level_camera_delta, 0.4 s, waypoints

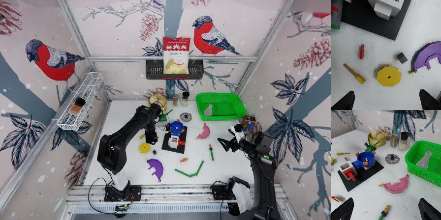R 346 673 381, -54 38 75, 81 -1 58, 93. L -77 753 415, 6 100 0, 14 -1 -99, 88. Camera 901, 0 76 65, 100 -1 0

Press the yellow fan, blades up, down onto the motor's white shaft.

R500500500 L441572481501511507499
